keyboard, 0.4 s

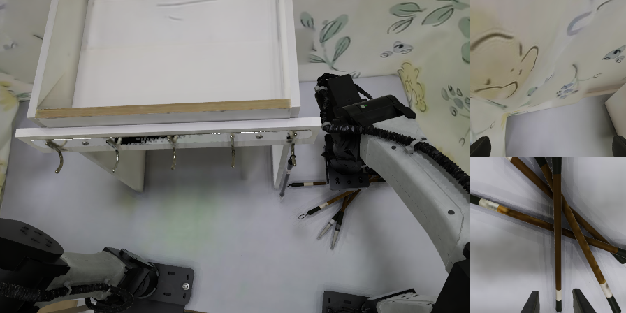R 163 647 183, 9 100 1, 1 1 -100, 27. L -472 406 289, 10 55 83, 99 3 -14, 94. Camera 721, -7 94 32, 100 7 0

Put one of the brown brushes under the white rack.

R> x1
